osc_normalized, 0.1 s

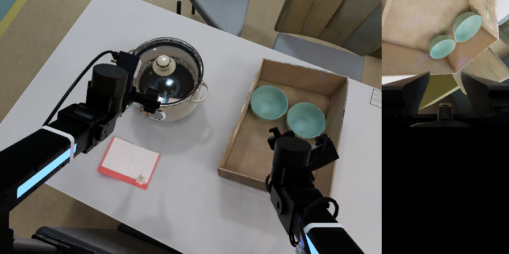R 408 -186 232, 69 -19 -70, 61 67 43, 55. L 436 233 273, 73 4 -68, 0 100 7, 80. Camera 147 -7 919, 33 11 -94, 31 -95 0

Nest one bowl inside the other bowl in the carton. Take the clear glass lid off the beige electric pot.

[0.069, 0.028, -0.044, 0.072, 0.067, -0.058, -0.15, 0.081, -0.013, -0.025, -0.005, 0.068, -0.005, -0.88]
